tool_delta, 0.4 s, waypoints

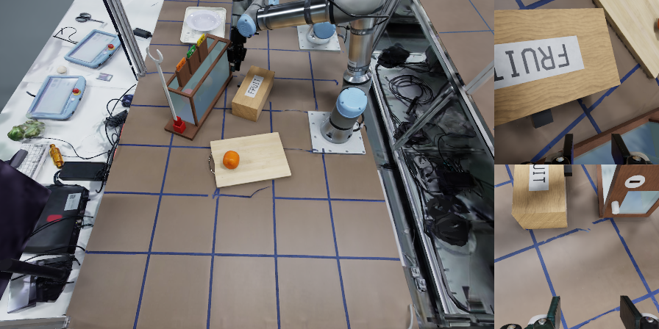R 103 724 1315, -16 91 -39, -92 0 38, 58. L -26 837 983, -10 86 -50, -50 -48 -72, 38. Camera 1017, 3 87 49, 100 -4 0

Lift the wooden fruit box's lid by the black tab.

R500500500500500500499 L484428521483513472501
